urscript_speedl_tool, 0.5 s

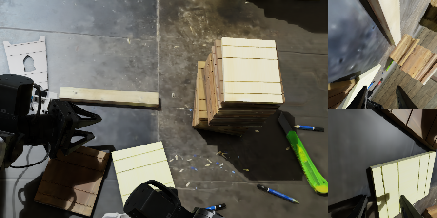R 85 843 145, -21 90 39, -15 -43 89, 49. L -40 806 297, 83 49 27, 29 -78 55, 44. Camera 871, 12 91 39, 99 -14 0

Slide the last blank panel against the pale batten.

speedl(in_tool([0.002, 0.011, 0.012, -0.01, 0.00, 0.00]), a=5) # right
rq_move(121) # right
speedl(in_tool([0.001, 0.002, 0.000, -0.01, 0.00, 0.01]), a=5) # left
rq_move(134) # left
